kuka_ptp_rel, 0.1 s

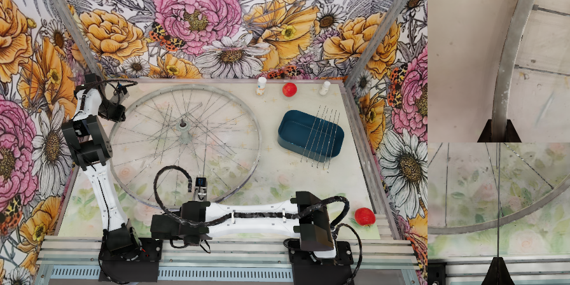R joints 88 114 100 -74 28 91, 90 79 143, 47 0 -88, -4 -100 -2, 1. L joints 18 143 123 -59 14 37, 515 435 32, 26 -17 -95, -34 -94 7, 13. Camera -124 29 928, 51 1 -86, 2 -100 -1

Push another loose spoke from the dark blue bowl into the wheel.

R: PTP_REL {A1 -2.13, A2 -0.10, A3 -0.44, A4 1.40, A5 0.22, A6 -2.17}
R: GRIP(0.0)
L: GRIP(8.3)
